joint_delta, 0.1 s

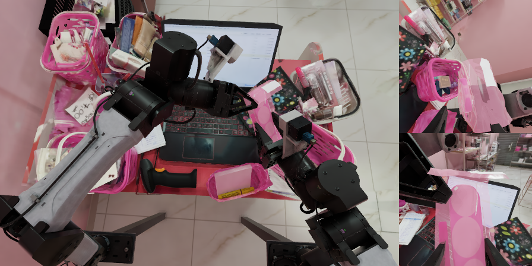R joints 27 59 40 7 0 0, 333 -137 277, 87 45 -20, 46 -89 0, 44. L joints -34 112 108 -27 51 -33, 363 -91 311, 2 -94 -33, -52 -29 80, 43. Camera 170 -7 735, 28 3 -96, 4 -100 -2

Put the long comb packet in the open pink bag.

R500500500500500500494 L487508505529475486499
